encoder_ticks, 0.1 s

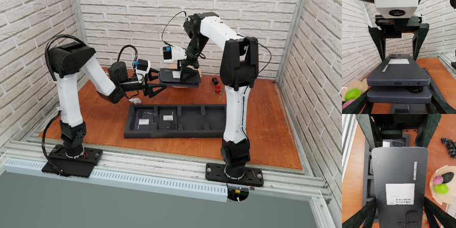R joints 30 101 107 -78 -18 -75, 306 -67 242, 9 41 -91, 94 26 21, 78. L joints -29 98 32 73 47 8, 291 6 211, 25 -96 9, -94 -26 -22, 78. Camera -601 -174 701, 80 13 -59, 16 -99 0
2387,3195,3264,1160,1843,1190,78,1722,3161,2407,2881,2583,2137,78

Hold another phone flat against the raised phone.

2387,3192,3270,1161,1835,1190,37,1722,3162,2407,2884,2584,2137,37
